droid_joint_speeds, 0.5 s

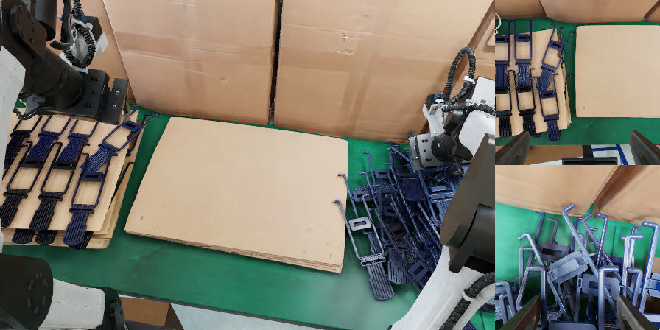R joints -15 111 81 -32 -4 -27, 455 -342 81, 46 -6 -89, 18 -97 16, 71. L joints 13 77 97 -84 6 12, 273 273 301, 45 -1 -89, -1 -100 1, 94. Camera -111 -32 728, 59 10 -80, 16 -99 0

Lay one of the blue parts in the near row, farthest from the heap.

[0.00, 0.00, 0.00, 0.01, 0.00, 0.00, 0.26, 0.00, 0.00, 0.00, 0.00, 0.00, 0.00, 0.00]
